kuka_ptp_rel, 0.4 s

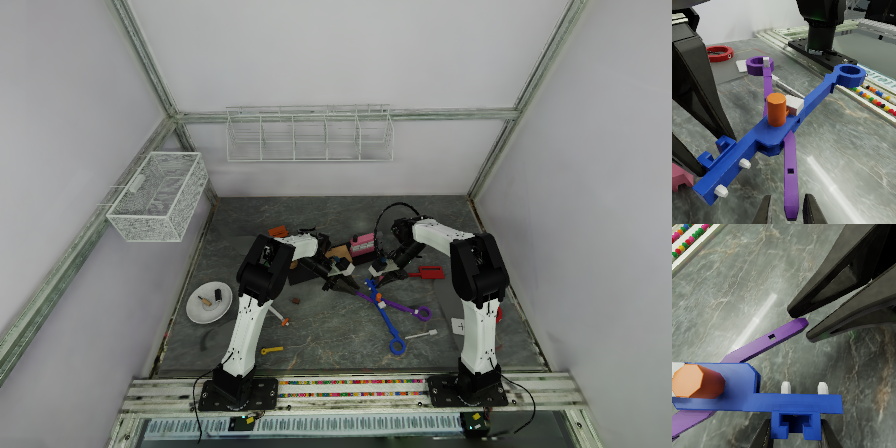R joints 18 122 87 -69 -45 -109, 301 -88 71, -37 62 -69, 86 51 -1, 26. L joints -27 133 89 -58 74 103, 275 -14 72, -49 -83 -26, -86 50 2, 19. Camera -114 58 871, 64 -2 -77, -2 -100 1

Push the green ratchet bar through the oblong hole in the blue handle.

R: PTP_REL {A1 -0.04, A2 -0.35, A3 -0.42, A4 0.52, A5 0.32, A6 0.56}
R: GRIP(14.1)
L: PTP_REL {A1 0.86, A2 1.52, A3 2.72, A4 -3.92, A5 -0.25, A6 2.87}
L: GRIP(18.7)
